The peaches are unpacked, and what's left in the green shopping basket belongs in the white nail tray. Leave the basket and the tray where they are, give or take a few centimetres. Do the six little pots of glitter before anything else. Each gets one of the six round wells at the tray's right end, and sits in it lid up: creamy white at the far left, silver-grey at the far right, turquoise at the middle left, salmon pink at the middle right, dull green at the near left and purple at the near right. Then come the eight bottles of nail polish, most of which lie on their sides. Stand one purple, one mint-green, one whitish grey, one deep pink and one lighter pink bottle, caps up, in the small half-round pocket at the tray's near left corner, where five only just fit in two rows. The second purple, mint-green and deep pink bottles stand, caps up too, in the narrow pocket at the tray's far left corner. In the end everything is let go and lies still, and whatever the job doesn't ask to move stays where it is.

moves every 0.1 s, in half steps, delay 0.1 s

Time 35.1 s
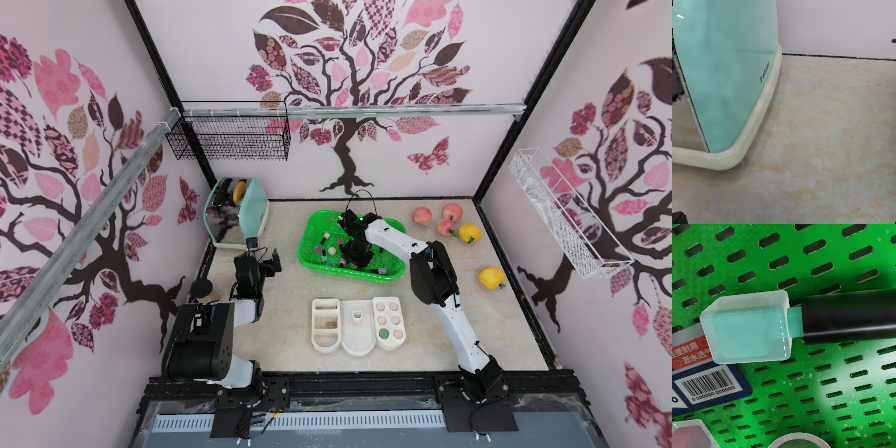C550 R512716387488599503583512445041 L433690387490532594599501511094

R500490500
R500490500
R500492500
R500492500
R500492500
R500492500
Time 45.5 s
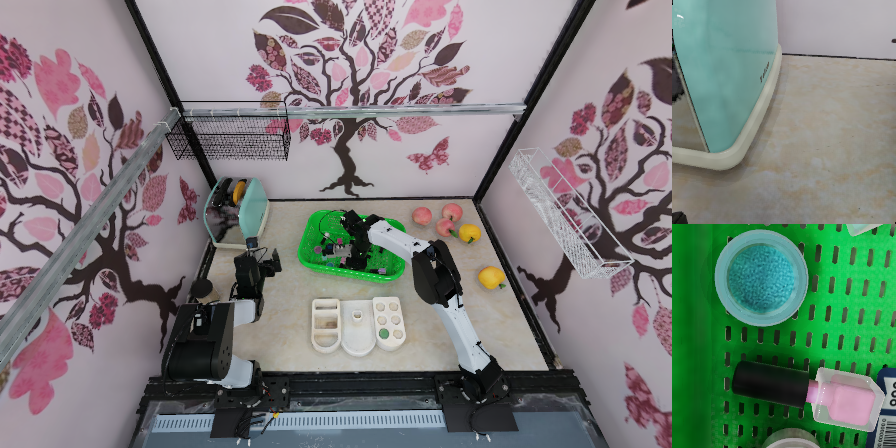C550 R511716385479598502510500600043 L433690387490532594599501511094

R499498502500500500477
R502500497498500499488
R506500492497500498493
R509478489495500497493
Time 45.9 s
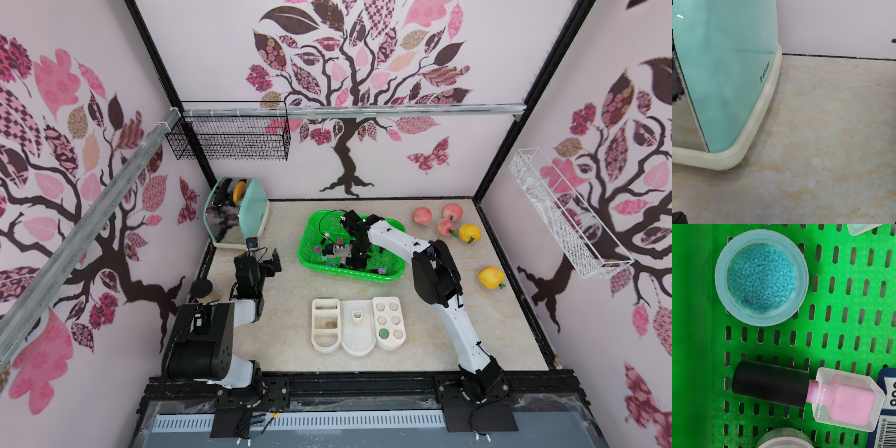C550 R511716385479598502510500600028 L433690387490532594599501511094

R512458489493502496493
R512416493497504498490
R509380497502508501490
R517346492507516504504
R529324481508524506500
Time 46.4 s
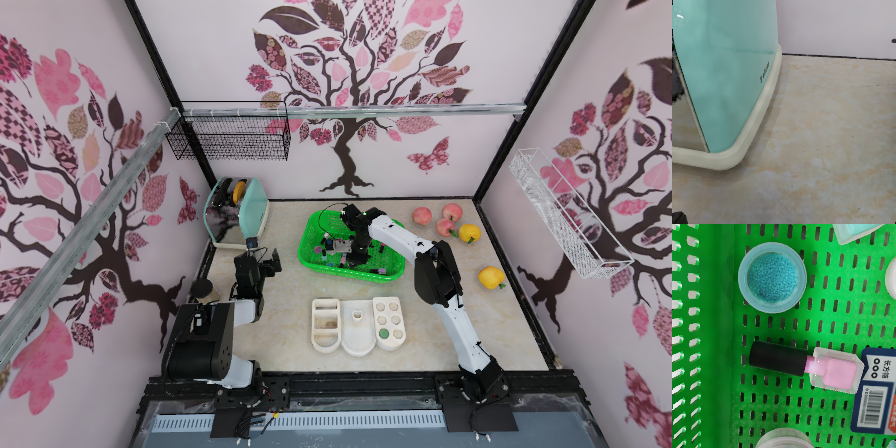C550 R511705385479598502511500599027 L433690387490532594599501511094

R549316459508536506490
R565320442509546504490
R585356417504554501504
R596394403499562497500
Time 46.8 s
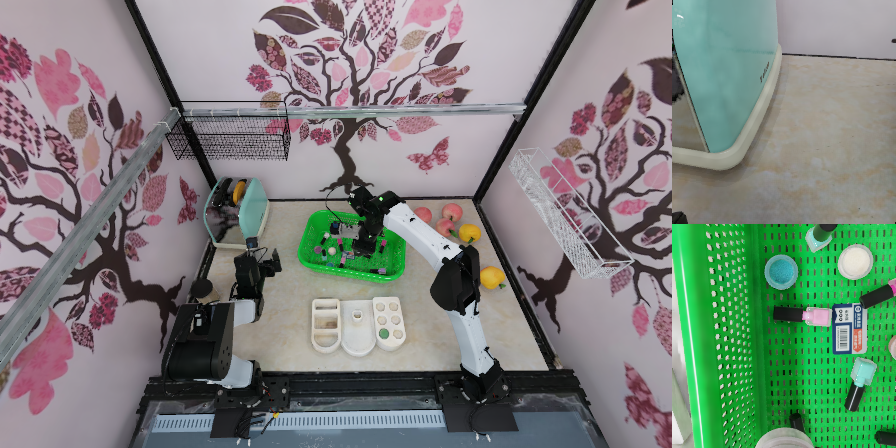C550 R518677377475596511526496596027 L433690387490532594599501511094

R596444393493566496500
R589472396495568497490
R575512406498564499490
R557536418505560503504
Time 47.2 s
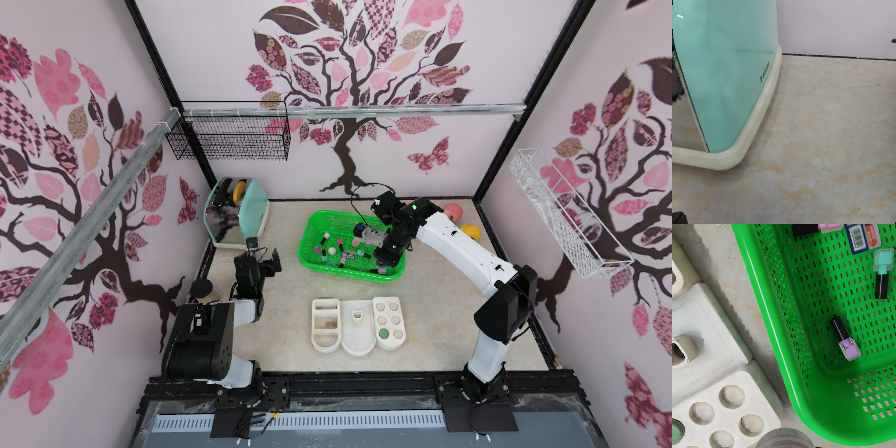C550 R534672357482598512553500585027 L433690387490532594599501511094

R538572439507548504500
R526598462509540504490
R512606489509530504490
R502602504512522503504
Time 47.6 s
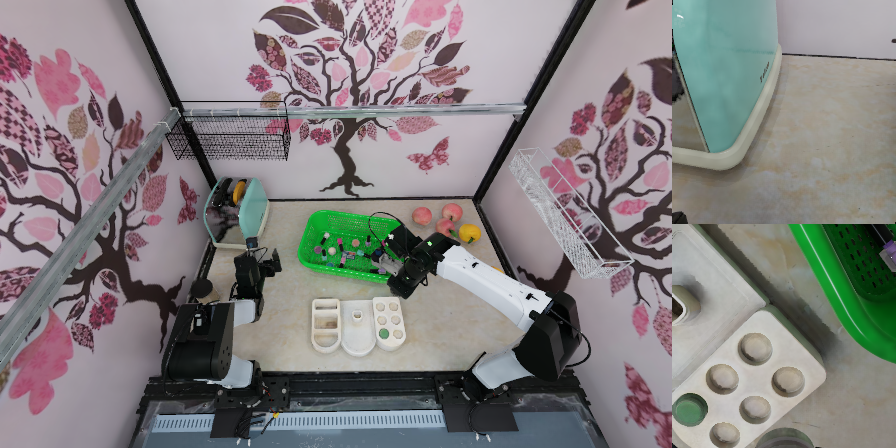C550 R542689343487599510568502573027 L433690387490532594599501511094

R492578519516514506500
R488562521516510506490
R488544521514508504490
R494540516511506502504
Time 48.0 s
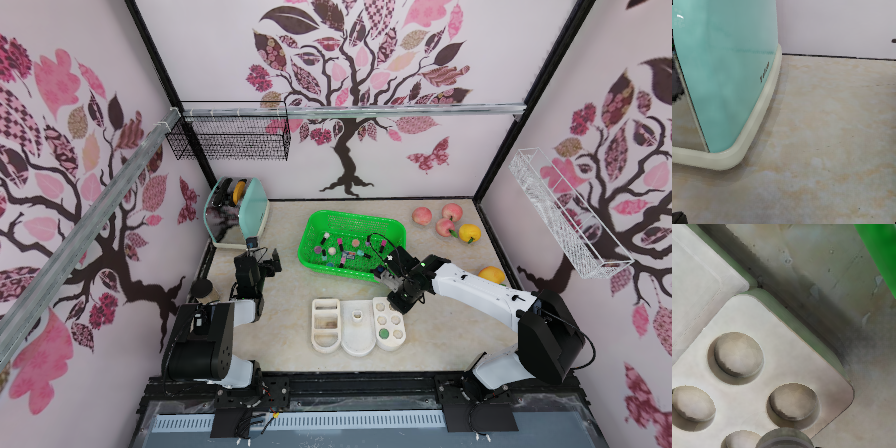C550 R543702342486598512571502570027 L433690387490532594599501511094

R496526514509506501500
R496516514507504500500
R494504516508504498490
R496502514507504497490
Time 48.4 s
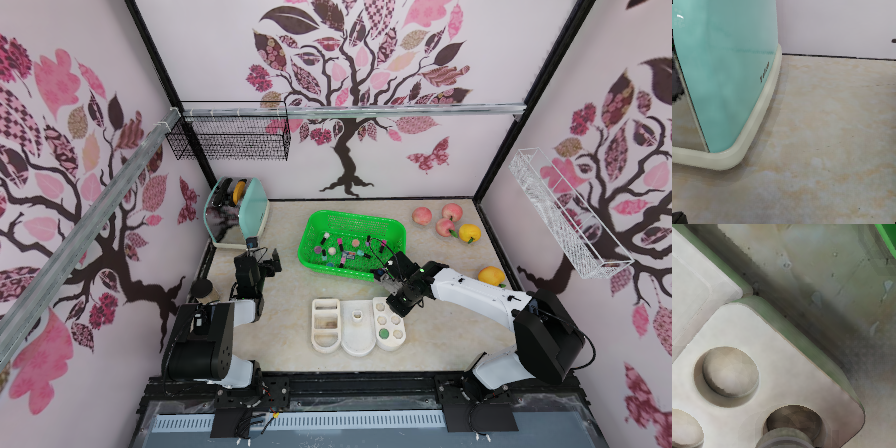C550 R543705342485598514571501570027 L433690387490532594599501511094

R501504510505504496504
R502504508502504497500
R500504507502504497490
R501502506
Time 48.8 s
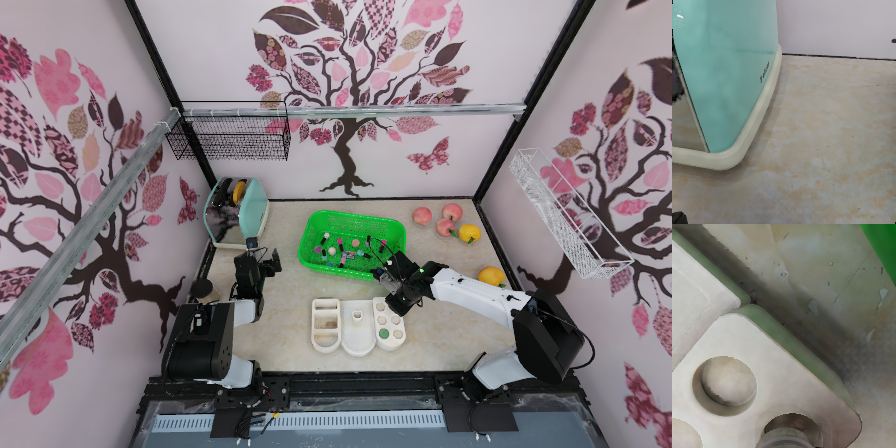C550 R543705343486598515572500569027 L433690387490532594599501511094

R499500504501502498504
R498496503
R498496503502500501490
R496496502
